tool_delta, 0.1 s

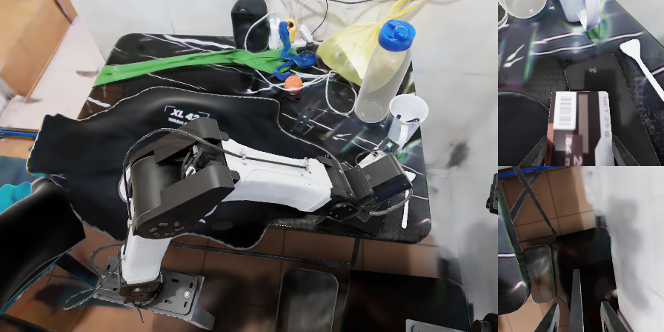R 411 629 256, 10 97 23, 94 -2 -33, 39. L 173 676 331, 34 78 52, 74 13 -67, 54. Camera 727, -8 86 50, 100 9 0

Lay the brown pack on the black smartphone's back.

R492496499503498498501 L527514490504511487489
